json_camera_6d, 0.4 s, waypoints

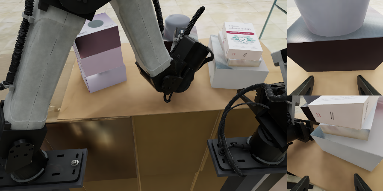R 273 -11 514, -45 -25 86, 89 -11 44, 72. L 97 -106 656, 8 -38 92, 99 10 -4, 70. Camera 409, -3 -71 -70
{"right": {"position": [0.273, -0.011, 0.514], "rotation": [0.012, -0.961, -0.276, 0.892, -0.114, 0.438], "gripper": 0.072}, "left": {"position": [0.097, -0.106, 0.656], "rotation": [0.080, -0.919, -0.387, 0.994, 0.103, -0.039], "gripper": 0.070}}

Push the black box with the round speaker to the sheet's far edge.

{"right": {"position": [0.273, -0.011, 0.514], "rotation": [0.013, -0.961, -0.276, 0.892, -0.113, 0.438], "gripper": 0.071}, "left": {"position": [0.101, -0.115, 0.643], "rotation": [0.031, -0.916, -0.399, 0.994, 0.072, -0.087], "gripper": 0.070}}
